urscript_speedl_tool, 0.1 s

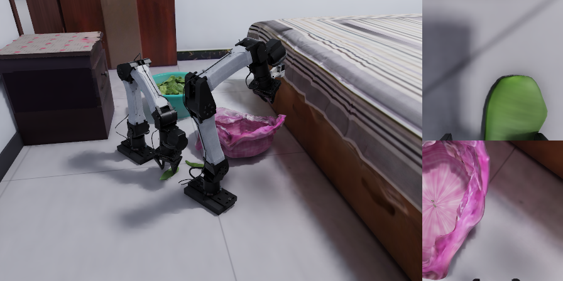R 218 473 1122, 32 88 36, 73 1 -68, 23. L -180 778 1108, -2 100 3, 89 3 -45, 58. Camera 797, 0 50 87, 100 0 0

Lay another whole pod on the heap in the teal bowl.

speedl(in_tool([0.000, 0.000, 0.000, 0.00, 0.00, 0.00]), a=5) # right
rq_move(191) # right
speedl(in_tool([0.004, -0.001, 0.018, 0.00, 0.00, 0.00]), a=5) # left
rq_move(98) # left
